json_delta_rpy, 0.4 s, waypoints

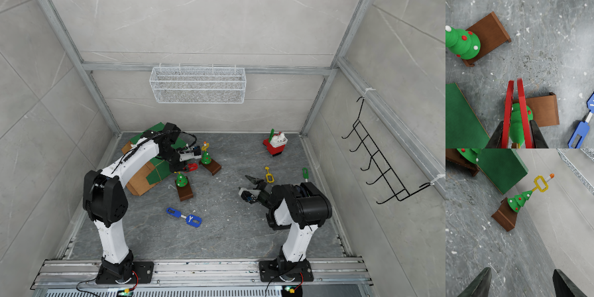R 340 -164 88, 72 68 -12, 51 -40 76, 62. L 379 101 147, 11 -39 -91, -97 -23 -2, 25. Camera -124 -42 876, 65 -2 -76, -1 -100 2

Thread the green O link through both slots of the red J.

{"right": {"position": {"x": 1.1, "y": -40.6, "z": 14.2}, "rotation": {"roll": 4.7, "pitch": 1.3, "yaw": -8.8}, "grip": 0.66}, "left": {"position": {"x": 0.5, "y": -1.1, "z": -3.1}, "rotation": {"roll": -0.1, "pitch": 0.9, "yaw": 0.0}, "grip": 0.14}}
